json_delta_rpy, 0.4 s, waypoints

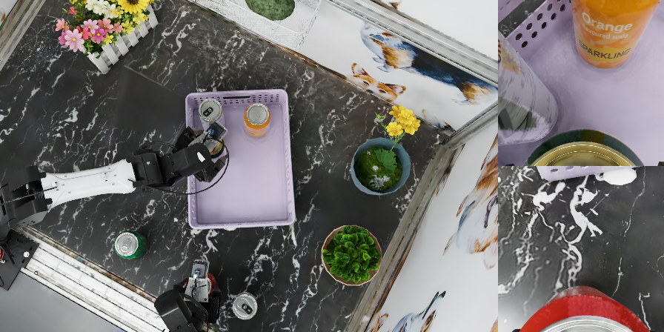R 141 -203 81, 54 21 -81, 36 -93 -1, 66. L 444 -68 90, 66 -21 -72, -31 -95 -1, 78. Camera 216 -291 1483, 16 9 -98, 47 -88 0

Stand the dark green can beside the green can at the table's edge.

{"right": {"position": {"x": -0.7, "y": -0.4, "z": 0.5}, "rotation": {"roll": -0.2, "pitch": 0.4, "yaw": 0.0}, "grip": 0.85}, "left": {"position": {"x": 0.9, "y": 0.8, "z": 0.2}, "rotation": {"roll": 0.0, "pitch": -0.1, "yaw": 0.1}, "grip": 0.27}}
